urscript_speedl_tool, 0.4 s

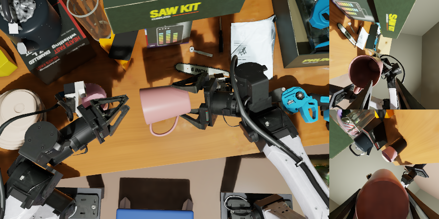R 37 688 178, -90 38 19, 18 74 -65, 80. L -94 632 150, 78 16 60, 5 -98 20, 43. Camera 954, 0 98 22, 100 0 0

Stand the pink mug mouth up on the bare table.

speedl(in_tool([0.000, -0.001, -0.001, 0.01, 0.00, -0.01]), a=5) # right
rq_move(147) # right
speedl(in_tool([0.001, 0.000, 0.000, 0.01, 0.01, 0.00]), a=5) # left
rq_move(138) # left
